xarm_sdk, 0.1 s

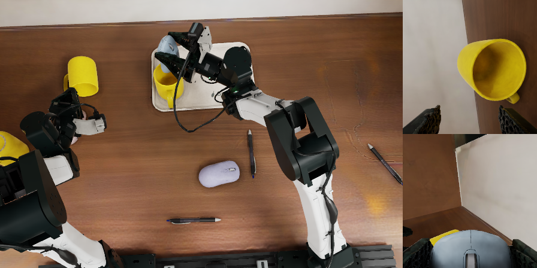R 515 102 214, 42 90 14, 91 -41 -9, 60. L 436 362 102, 94 -5 -34, -33 16 -93, 43. Camera 24 31 907, 35 -1 -94, -3 -100 -1
right.set_servo_cartesian([515.0, 101.6, 214.1, -32.8, -80.4, -82.2])
right.set_gripper_position(584)
left.set_servo_cartesian([435.9, 362.0, 101.7, -110.1, 7.6, -96.0])
left.set_gripper_position(421)

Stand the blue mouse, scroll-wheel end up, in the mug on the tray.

right.set_servo_cartesian([507.6, 114.8, 221.6, -7.8, -79.4, -101.3])
right.set_gripper_position(385)
left.set_servo_cartesian([450.2, 360.6, 101.6, -109.5, 12.2, -100.0])
left.set_gripper_position(431)
